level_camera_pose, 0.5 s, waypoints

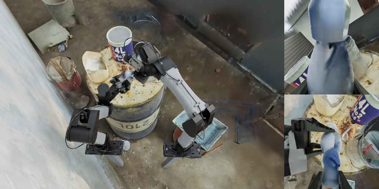R -26 700 495, -43 81 41, 52 -15 84, 26. L -84 792 541, 62 -1 79, 63 60 -49, 61. Camera 1861, 0 88 47, 100 0 0
R493675374457581541552485584026 L479698385562499579563560451061

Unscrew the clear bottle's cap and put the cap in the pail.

R493673373458580542447440560000 L479697385563498578563560451022
